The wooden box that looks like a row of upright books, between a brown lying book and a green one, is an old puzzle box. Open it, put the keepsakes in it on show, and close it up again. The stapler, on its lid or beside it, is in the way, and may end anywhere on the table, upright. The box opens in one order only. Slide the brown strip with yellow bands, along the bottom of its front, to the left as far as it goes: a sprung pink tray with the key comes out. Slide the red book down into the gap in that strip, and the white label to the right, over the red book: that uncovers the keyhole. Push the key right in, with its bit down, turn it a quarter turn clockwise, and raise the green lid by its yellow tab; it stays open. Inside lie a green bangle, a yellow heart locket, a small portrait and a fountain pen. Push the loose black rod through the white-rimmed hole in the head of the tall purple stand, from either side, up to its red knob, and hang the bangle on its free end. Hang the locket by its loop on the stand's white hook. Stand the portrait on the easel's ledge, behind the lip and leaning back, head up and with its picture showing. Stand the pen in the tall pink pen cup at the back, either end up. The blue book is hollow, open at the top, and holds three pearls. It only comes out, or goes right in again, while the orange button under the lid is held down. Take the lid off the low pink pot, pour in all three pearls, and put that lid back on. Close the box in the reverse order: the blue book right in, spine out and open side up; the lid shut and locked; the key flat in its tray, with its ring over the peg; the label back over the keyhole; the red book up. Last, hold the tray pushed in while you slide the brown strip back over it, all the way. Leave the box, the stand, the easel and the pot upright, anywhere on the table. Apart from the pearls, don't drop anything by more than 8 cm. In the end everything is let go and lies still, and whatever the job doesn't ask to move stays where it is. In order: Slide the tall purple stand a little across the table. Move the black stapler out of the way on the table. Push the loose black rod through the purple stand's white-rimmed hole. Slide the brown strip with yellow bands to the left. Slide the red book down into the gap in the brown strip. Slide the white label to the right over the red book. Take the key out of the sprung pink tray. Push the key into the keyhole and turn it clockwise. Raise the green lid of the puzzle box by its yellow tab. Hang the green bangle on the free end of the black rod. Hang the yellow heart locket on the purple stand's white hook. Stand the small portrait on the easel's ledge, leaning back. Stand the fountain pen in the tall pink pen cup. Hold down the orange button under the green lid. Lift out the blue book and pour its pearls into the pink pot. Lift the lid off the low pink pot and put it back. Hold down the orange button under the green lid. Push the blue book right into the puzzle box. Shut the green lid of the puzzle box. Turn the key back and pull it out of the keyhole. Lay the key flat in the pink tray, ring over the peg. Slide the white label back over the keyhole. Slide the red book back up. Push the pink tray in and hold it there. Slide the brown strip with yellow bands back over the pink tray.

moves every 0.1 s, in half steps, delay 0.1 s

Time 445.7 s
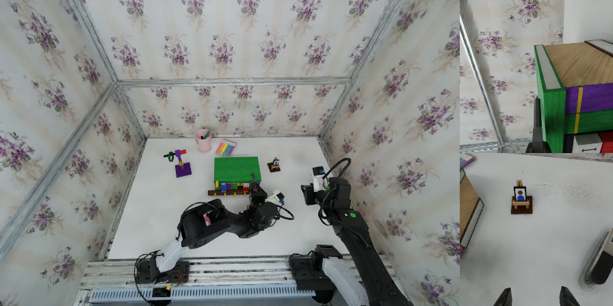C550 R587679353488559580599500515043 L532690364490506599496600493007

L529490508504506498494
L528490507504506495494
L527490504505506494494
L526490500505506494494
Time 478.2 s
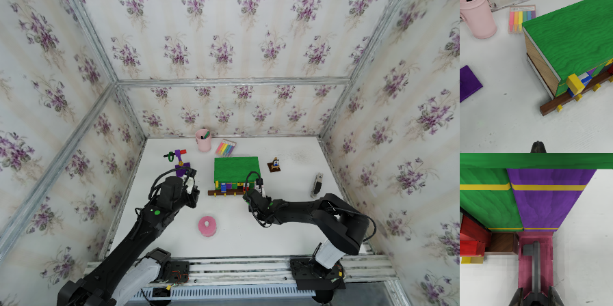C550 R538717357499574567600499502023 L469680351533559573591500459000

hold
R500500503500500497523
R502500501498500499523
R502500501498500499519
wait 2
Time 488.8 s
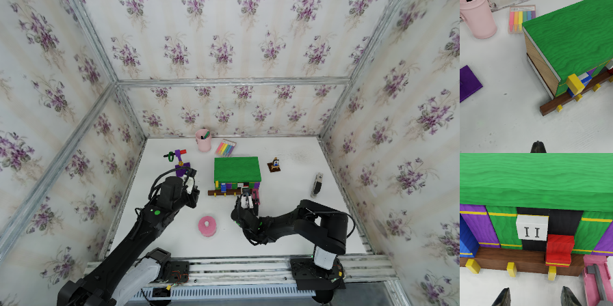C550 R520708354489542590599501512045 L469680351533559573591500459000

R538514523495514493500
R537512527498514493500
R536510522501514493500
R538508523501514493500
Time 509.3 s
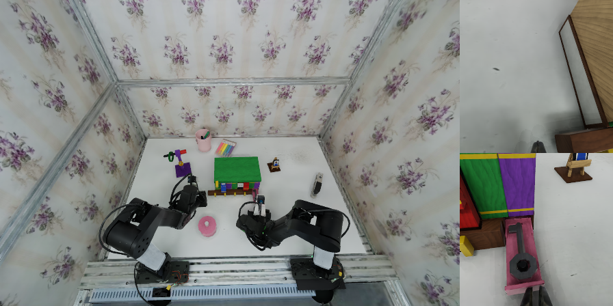C550 R540718351514541590599496486009 L470717365524561576595470493000

R485496534
R484496536
R483494537
R483494537503500505500
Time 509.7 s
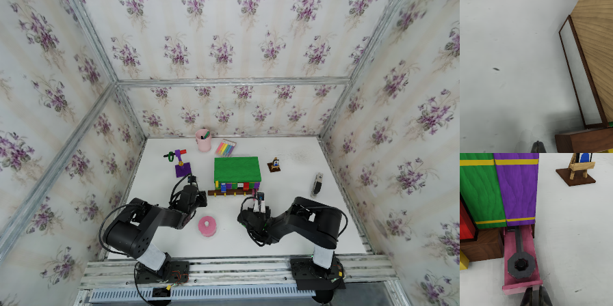C550 R540718356514541590599496486009 L470717365524561576595470493000

R483494537503498505500
R484494539503498505500
R483494537503498505500
R483494537503498505500
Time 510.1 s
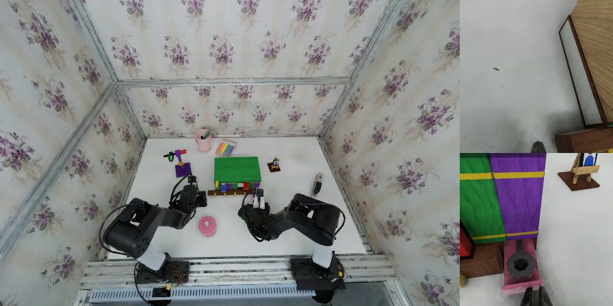C550 R540718359514542590599495486009 L470717365524561576595470493000

R483494537505498507500
R484494536505498507500
R482494532505498507500
R483492530505498507500
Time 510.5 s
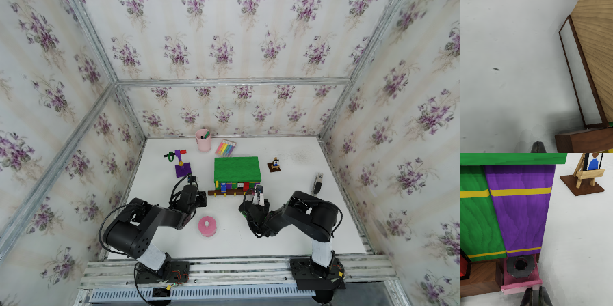C550 R540718363514542590599495486009 L470717365524561576595470493000

R483492530505500507500
R482492529505500507500
R483492527505500507500
R483492525505498507500
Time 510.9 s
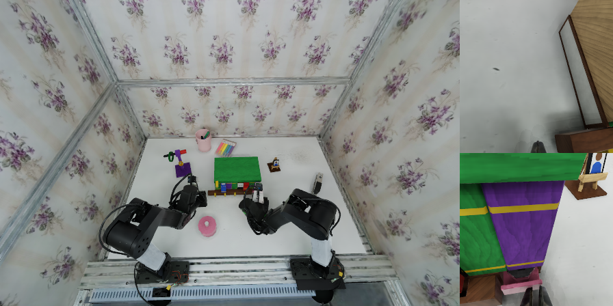C550 R540718366515542590599494486009 L470717365524561576595470493000

R484492520505498507500
R483492517505498507500
R483492515505500509500
R483492515505500509500
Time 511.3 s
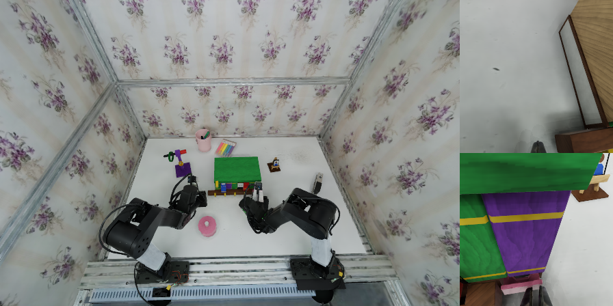C550 R540718366515542590599494487009 L470717364524561576595470493000

R483492515505500509500
R483492515505500509500
R483492515505500509500
R483492515505500509500
R483492515505500509500
R483492515505500509500
R484492513505498507500
R488492508505498507500
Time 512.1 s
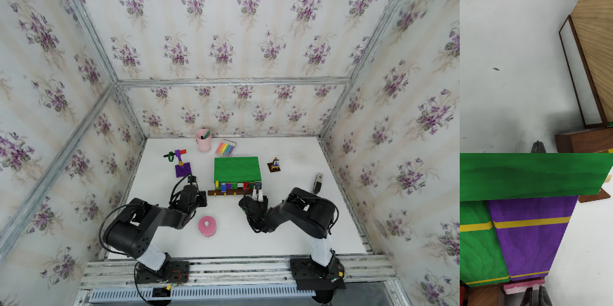C550 R539718368514541590599496486009 L470717365524561576595470493000

R491492505503500505500
R493494505
R495494503
R496496502
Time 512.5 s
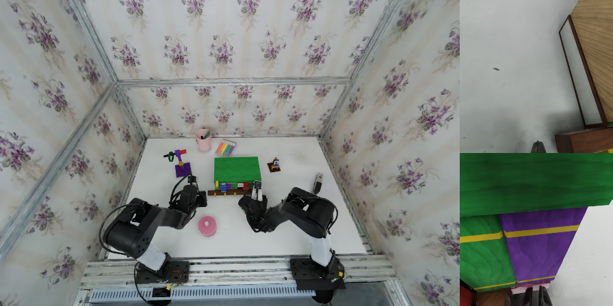C550 R538718368513541590599497487009 L470717364524561576595470493000

R497498500
R499496502
R499496502
R497498500
R499496502
R499496502
R499496502
R497496500
R497496500
R499498502 L503500500
R499496502 L506502499
R499496502 L511506499
R497496500 L517508498500502500500
R497496500 L518506499
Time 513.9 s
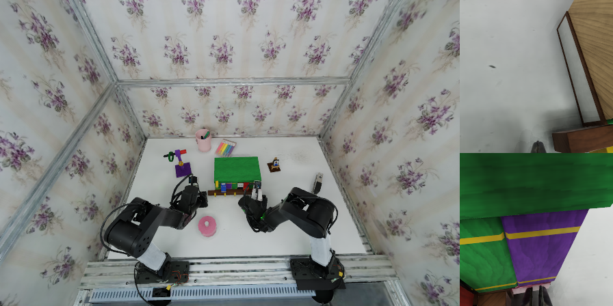C550 R538718368513541590599497487009 L473719363525562574595471492000

R499498502 L519502502
R499496502 L516498503
R497496500 L516496505
R497498500 L517492508
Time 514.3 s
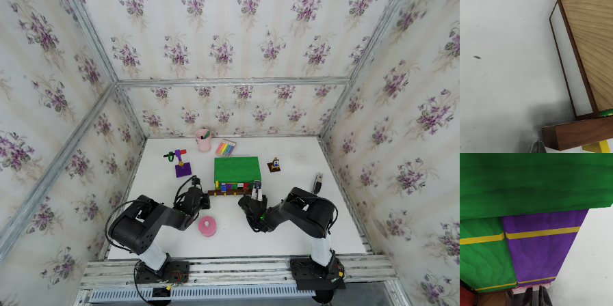C550 R538718368513541590599497487009 L475720362526562574595471491000

R497498500 L512492510
R499498502 L510490513
R499496502 L511488514
R499496502 L511486514
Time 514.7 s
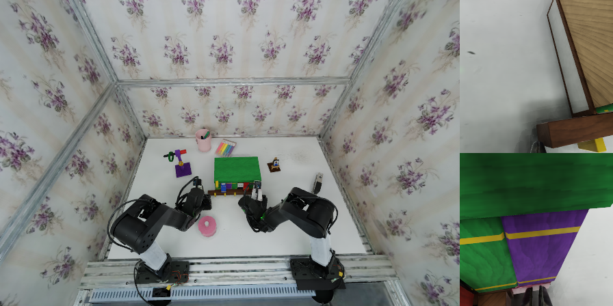C550 R538718368513541590599497487009 L476720362524563574596472492000

R497496500 L510486513505500497500
R497496500 L510486513505502497500
R499496502 L510486513505502497500
R499498502 L510486513505502497500
R499498502 L510486513504502495500
R499496502 L510486513504502495500
R497496500 L511486512504502495500
R497496500 L510486513504502495500
R499498502 L510486513505502497500
R499496502 L510486513505502497500
R499496502 L511486512504502495500
R497498500 L511486512504502495500
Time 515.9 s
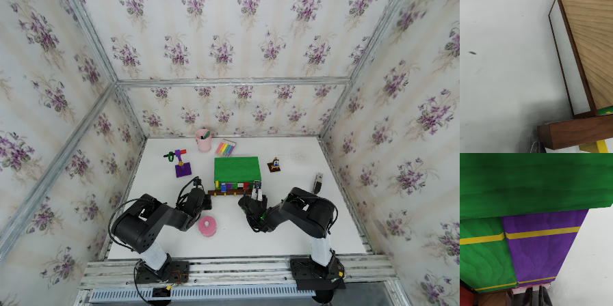C550 R538718368513541590599498486009 L476721362524562574596472493000

R499498502 L511486512504502495500
R499496502 L511486512505502497500
R499496502 L511484512505502497500
R499496502 L510486513504502495500
L510486513504502495500
L511486512504502495500
R497498500 L511486512505502497500
R497498500 L511486512505502497500
L511486512505502497500
L511484512504502495500
L511486512504502495500
L511486512504502495500
L513486513504502495500
L514486511504502495500
L518486512505502497500
L521486512505502497500
L521486512504502495500
L518486512504502495500
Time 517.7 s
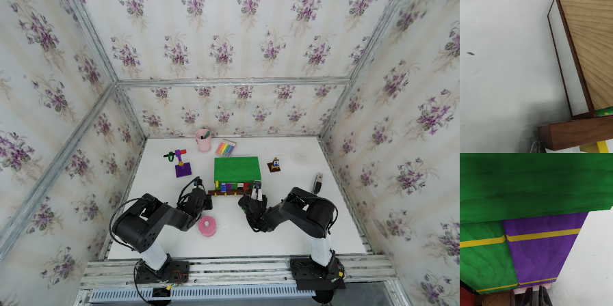C550 R538718368513541590599498486009 L477721362523562575596472493000

L517486511504502495500
L516486513504502495500
L514486511504502495500
L514486511504504495500
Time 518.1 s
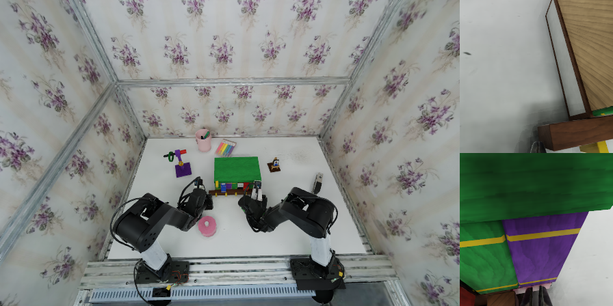C550 R538718368513541590599498486009 L477720363523562575596472493000

L514486511504504495500
L514486511504504495500
L514484511504502495500
L514486511504502495500
L512486510
L512486510
L512486510
L512486510
L512486510
L511486509504502495500
L512488507504504495500
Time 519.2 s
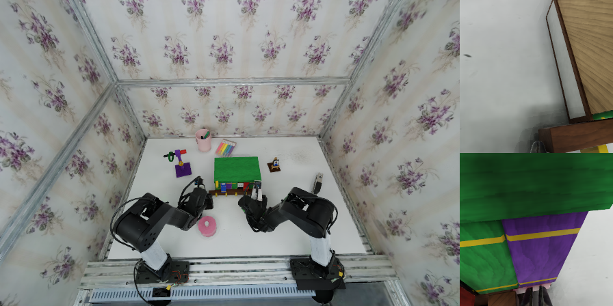C550 R538718368514541590599498486009 L477720363523562575596473494000

L511488506504504495500
L511488506504504495500
L511488506504504495500
L511488506504504495500
L511488506504504495500
L511488506504502495500
L511488506504502495500
L511488506504502495500
L511488506504502495500
L511488506504504495500
R502498501 L511488506504502495500
R504500501 L513488506504502495500
R508498499 L516488505504502495500
R513498497 L518488507504502495500
R522496489 L523488506504504495500
R528492479 L523488506505502497500
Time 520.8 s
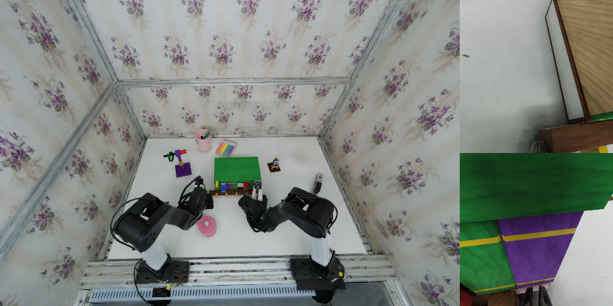C550 R539718368514540590599498485009 L478720363523563574596472493000

R527478457 L523490506
R521464440 L516494503
R506458435 L510500500
R498466439495498493500 L506500502
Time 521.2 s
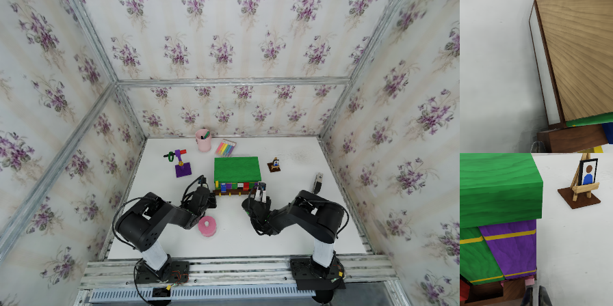C550 R539709362510538592599504488009 L483719364527561575595470490000

R505480450492502488500 L504502501
R510488459491504485500
R514490467493506487500 L496502502
R515492471493504487500 L497502500
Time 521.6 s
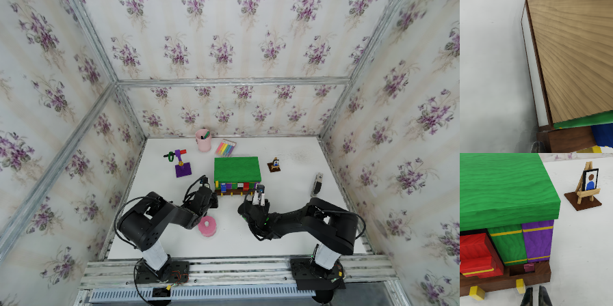C550 R536705357510539592599504488009 L484719364527561575595470490000

R516494474493504487500 L500502500
R516494477494504488500 L500504500
R513492477496504489500 L499504502
R515496481496502489500 L500504500
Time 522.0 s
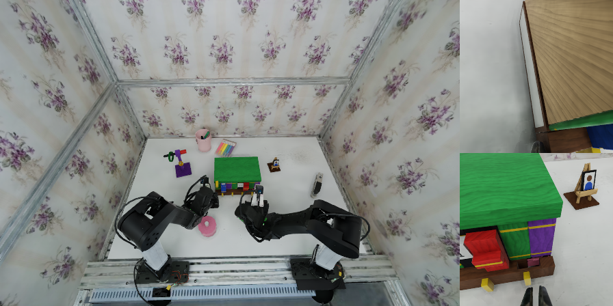C550 R535704355511540591599502487009 L485718364526560575595470491000

R518498484496502489500 L504504501
R520500488498502490500 L510504500
R519500489498502490500 L511504499
R518500491498502490500 L514504499
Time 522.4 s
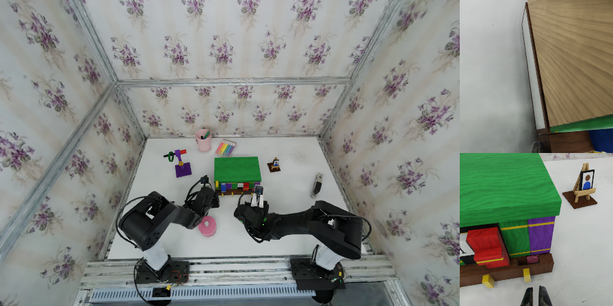C550 R535704354511540591599502487009 L485719365523560576596472493000

R516500490498502490500 L514504496
R516498490499502492500 L514504496
R515498491499502492500 L512502494
R515500491499500492500 L512502494
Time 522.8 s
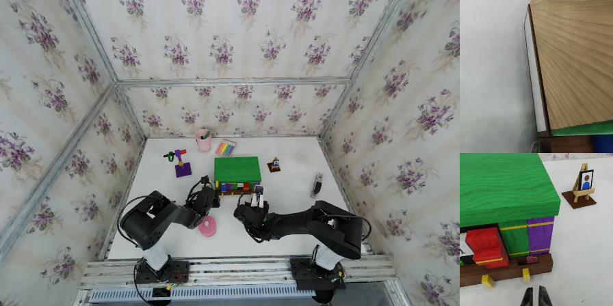C550 R535704354512540591599502486009 L485719365522560577596472494000

R515500491498500490500 L514502496
R515500491498500490500 L512504494
R515500491498500490500 L512502494
R515500491498500490500 L514502496
R515500491498500490500 L514502496
R515500491498500493500 L512502494
R513502493498500493500 L512502494
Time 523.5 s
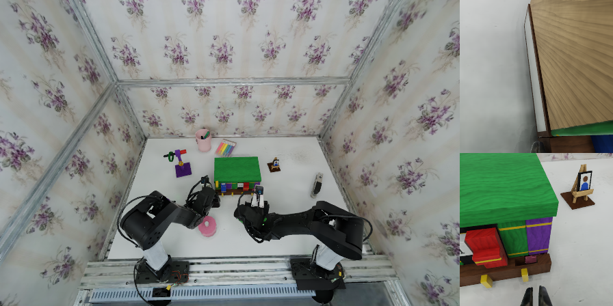C550 R536703354512540591599501486009 L485719365522560577596472494000

R512506494499500494500 L512502494
R509508495498500493500 L512502494
R509510495498500493500 L512502494
R509510495 L512502494
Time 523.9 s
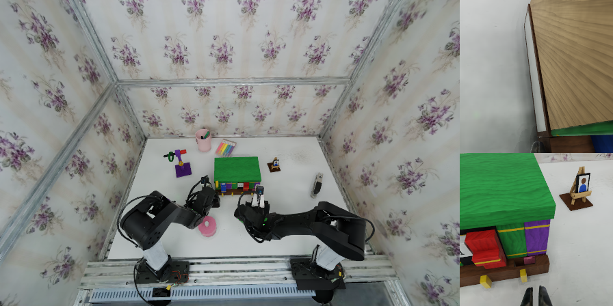C550 R536702354513540591599500486009 L485719365522560577596472494000

R508508496 L512502494
R508508496 L512502494
R508508496 L512502494
R508508496 L512502494
R508508496 L512502494
R508508496 L512502494
R508508496 L512502494
R508508496 L512502494
R507508495 L512502494
R505506497 L512502494
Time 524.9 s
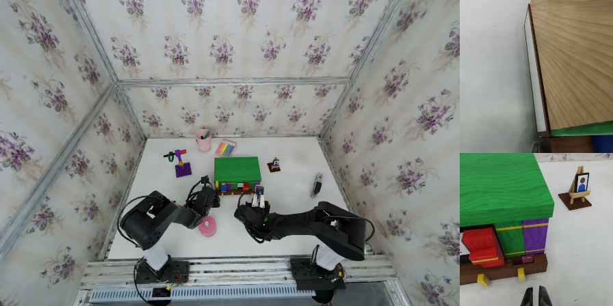C550 R537703354513540591599498486009 L485719365522560577596472494000

R504504498 L512502494
R504504498 L512502494
R504504498500500500540 L507500495
R504504498500500500540 L499498494
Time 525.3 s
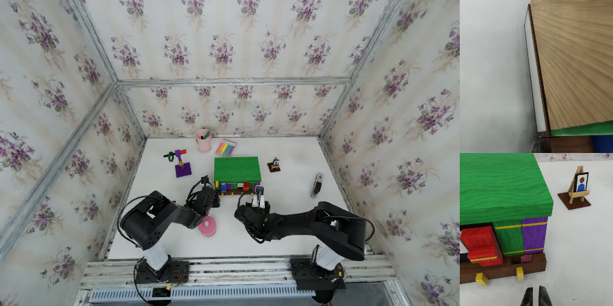C550 R537703353513540591599498486037 L485719365522560577596472494000

R501504498500500500532 L482494493
R500502500500500500512 L465488492
R500502500500500500506 L451466481
L447454470
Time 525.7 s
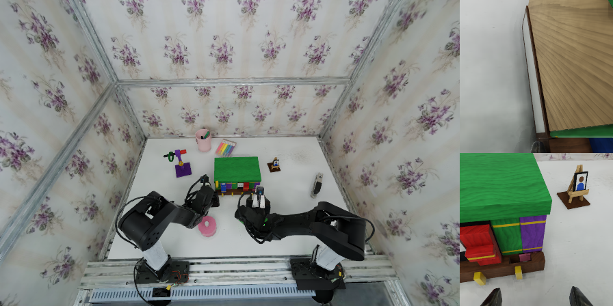C550 R537703353513540591599498486059 L484712366529556578593466489000

L442468463494500508500
L438502455485496516500
L437532451478494521500
L438540453477494522500
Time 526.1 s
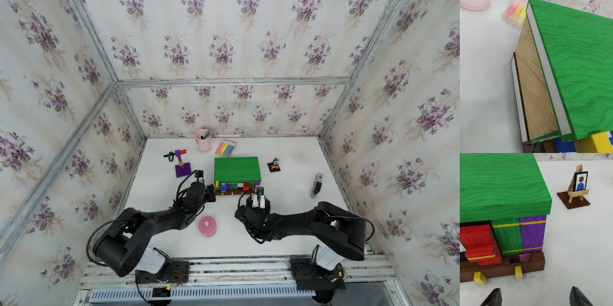C550 R537703353513540591599498486059 L483701365533551580592463485000

L438540455478492521500
L440542459479492519500
L445544463481490518500
L446544464482490519500
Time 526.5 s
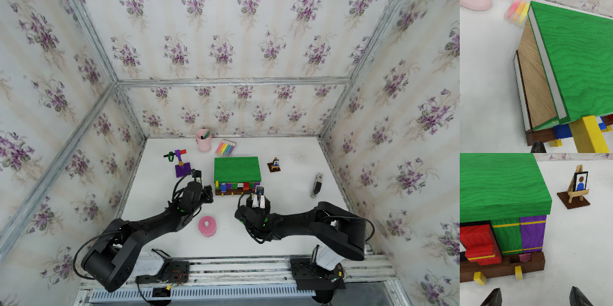C550 R537703353513540591599498486059 L481698362533552578592464485000

L447542467482490519500
L447538467483490517500
L447538470483490517500
L452542474485490516500
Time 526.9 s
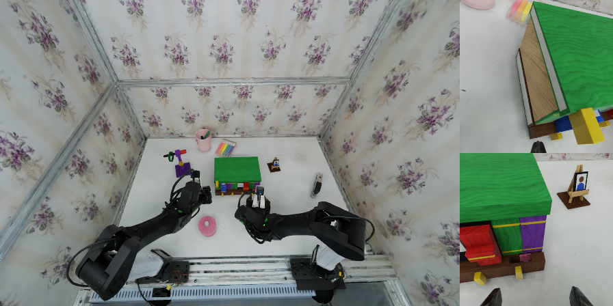C550 R537703353513540591599498486059 L479697360533553578592464485000

L455546476485490516500
L456548478486490517500
L457546480486490517500
L457546480486490517500
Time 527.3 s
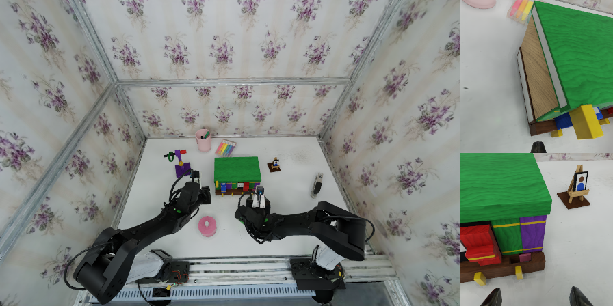C550 R537703353513540591599498486059 L479697360533554577592465485000

L457546480486490517500
L457544480487490516500
L457544480487490516500
L457544480487490516500
L457544480487490516500
L457544480487490516500
L457544480487490516500
L463540483489492514500
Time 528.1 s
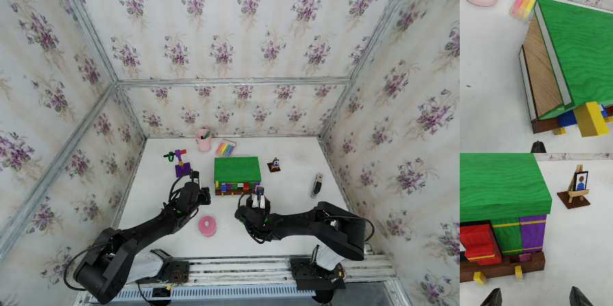C550 R537703353513540591599498486059 L477700359531557576593467487000

L473528489491492511500
L484514495497494507500
L488506498499496504500
L490504500
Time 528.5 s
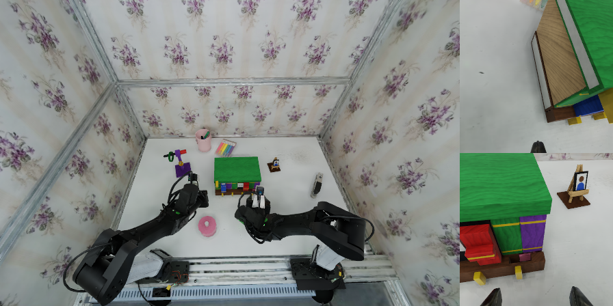C550 R537703353513540591599498486059 L475702358528560575594469489000

L491504498
L491504498
L491504498
L491506498
L491506498
L493506499
L493504499
L493504499
L493504499499496502540
L493504499499496502540
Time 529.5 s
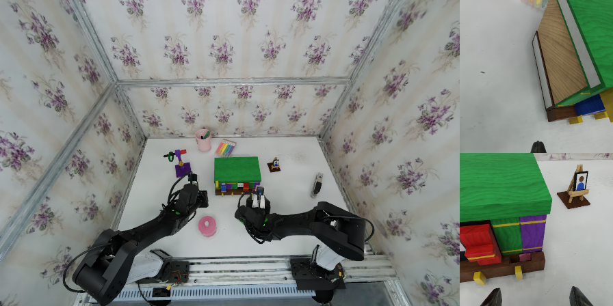C550 R537703353513540591599498486059 L475702357528560575595469489027

L493504499499496502540
L494502501499496502521
L494502501499496502513
L494502501
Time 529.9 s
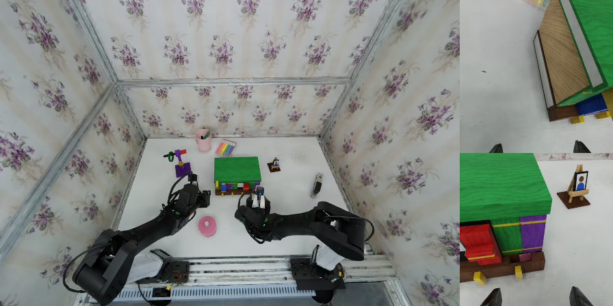C550 R537703353513540591599498486059 L474702357527561575595470490059

hold
hold
hold
hold
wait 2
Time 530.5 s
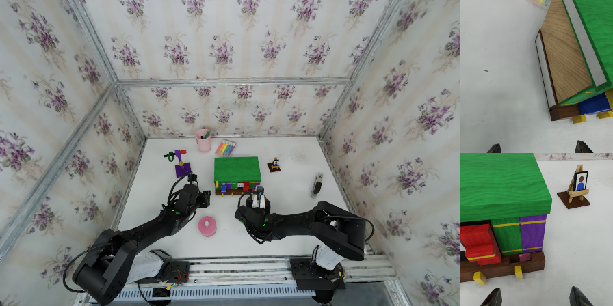C550 R537703353513540591599498486059 L474702357526561575595470490059

hold
hold
hold
hold
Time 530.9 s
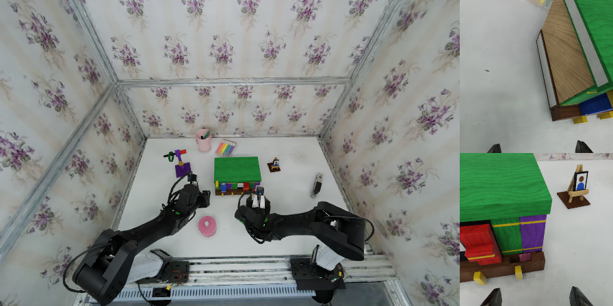C550 R537703353513540591599498486059 L474703357526561575595470491059

hold
hold
hold
hold
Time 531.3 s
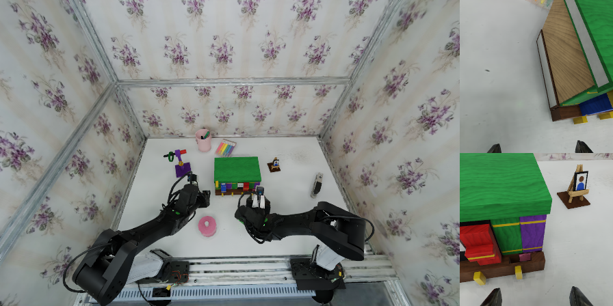C550 R537703353513540591599498486059 L474703357526561575595470491059

hold
hold
hold
hold
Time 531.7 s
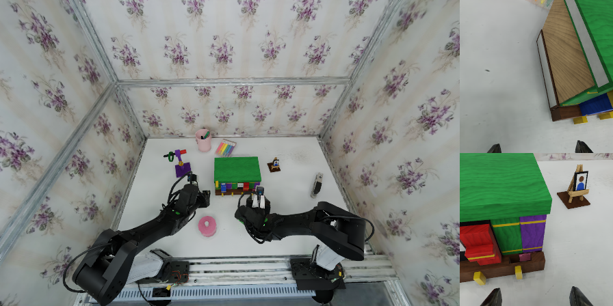C550 R537703353513540591599498486059 L474703357526561575595470491059

done
